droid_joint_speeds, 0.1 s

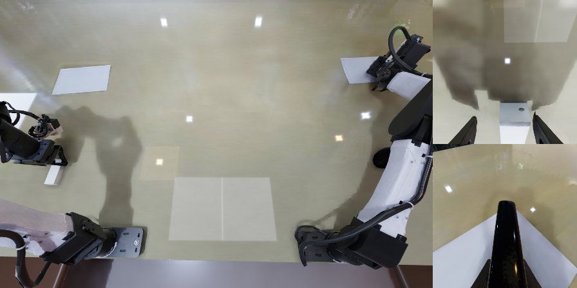R joints -26 158 125 6 8 4, 634 -648 28, 73 -51 -45, -58 -82 -1, 29. L joints 42 109 69 -56 -5 43, 218 531 23, -13 1 -99, -1 -100 -1, 59. Camera 54 3 555, 40 2 -91, 2 -100 -1

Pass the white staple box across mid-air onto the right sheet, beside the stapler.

[-0.01, 0.03, -0.03, 0.05, -0.01, 0.00, 0.79, -0.01, 0.00, 0.01, 0.01, 0.00, -0.01, 0.34]
